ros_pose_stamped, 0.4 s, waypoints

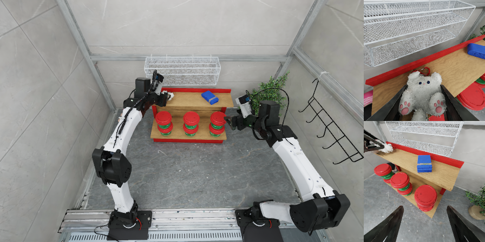R 386 -191 322, 76 48 -44, 53 -85 -1, 81. L 522 147 337, 77 -46 -44, -51 -86 1, 60. Camera -118 64 879, 64 -1 -77, -1 -100 0
right_pose: {position: {x: 0.3861, y: -0.1906, z: 0.3223}, orientation: {x: -0.817, y: -0.231, z: -0.506, w: 0.149}}
right_gripper: {position: 0.0806}
left_pose: {position: {x: 0.5216, y: 0.1472, z: 0.3370}, orientation: {x: 0.820, y: -0.222, z: 0.508, w: 0.141}}
left_gripper: {position: 0.0601}

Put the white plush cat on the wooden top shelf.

right_pose: {position: {x: 0.3861, y: -0.1906, z: 0.3224}, orientation: {x: -0.817, y: -0.231, z: -0.506, w: 0.149}}
right_gripper: {position: 0.0800}
left_pose: {position: {x: 0.5153, y: 0.1502, z: 0.3358}, orientation: {x: 0.814, y: -0.226, z: 0.515, w: 0.145}}
left_gripper: {position: 0.0264}
